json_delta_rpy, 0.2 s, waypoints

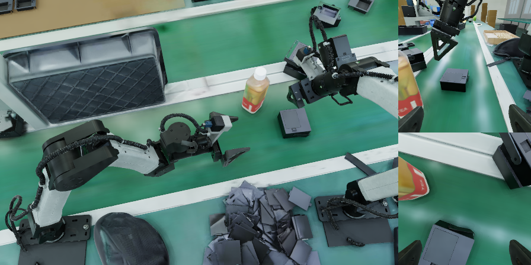R 330 -323 113, 40 19 -90, 40 -92 -2, 94. L 198 -114 127, 20 -98 -4, -98 -20 1, 93. Camera -148 7 884, 43 -1 -90, -7 -100 -2

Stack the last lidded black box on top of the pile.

{"right": {"position": {"x": -26.3, "y": 4.3, "z": 2.2}, "rotation": {"roll": -0.6, "pitch": -3.6, "yaw": -12.4}}, "left": {"position": {"x": 0.0, "y": -0.1, "z": 0.1}, "grip": 1.00}}
